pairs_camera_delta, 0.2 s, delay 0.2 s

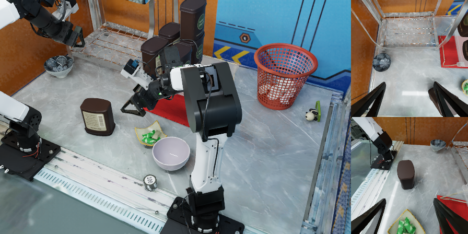R -138 -54 1018, -81 23 55, 29 -65 70, 93. L -347 -254 1082, 24 19 95, 89 34 -30, 94. Camera 807, 0 -73 -68

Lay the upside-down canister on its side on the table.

R: position x=-30 y=-3 z=+8 rotation rx=+1.8 ry=-5.3 rz=-1.4 grip=+1 | L: position x=-20 y=+2 z=-3 rotation rx=-2.3 ry=-1.5 rz=-2.8 grip=+1
